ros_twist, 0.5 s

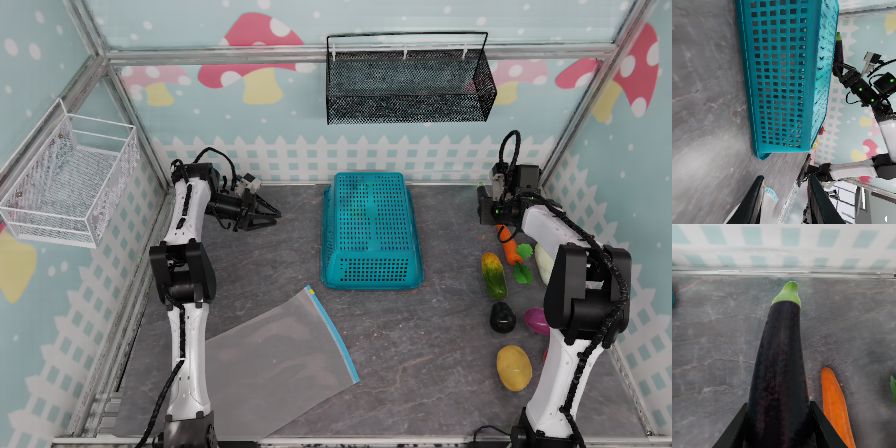R 552 -344 103, 66 0 -75, 1 -100 0, 39. L 507 206 129, 5 -90 -43, -1 -43 90, 31. Camera -121 48 887, 63 0 -78, 0 -100 0

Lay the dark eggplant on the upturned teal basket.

right_twist: {linear: {x: 0.012, y: 0.128, z: 0.039}, angular: {x: 0.01, y: 0.00, z: 0.16}}
right_gripper: {position: 0.033}
left_twist: {linear: {x: -0.001, y: 0.001, z: 0.001}, angular: {x: 0.00, y: 0.00, z: 0.00}}
left_gripper: {position: 0.031}
